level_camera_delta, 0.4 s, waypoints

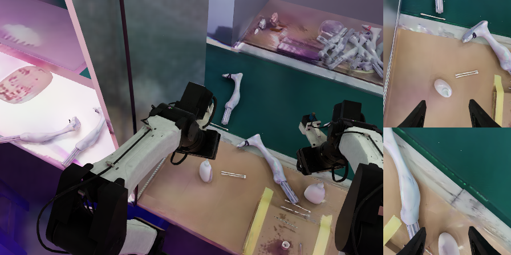R 320 734 472, -8 94 33, 98 1 21, 56. L 33 677 487, 30 88 37, 92 -17 -34, 57. Camera 809, 0 77 64, 100 0 0

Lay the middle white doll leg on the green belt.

R438489496517492504501 L460462409526504474501
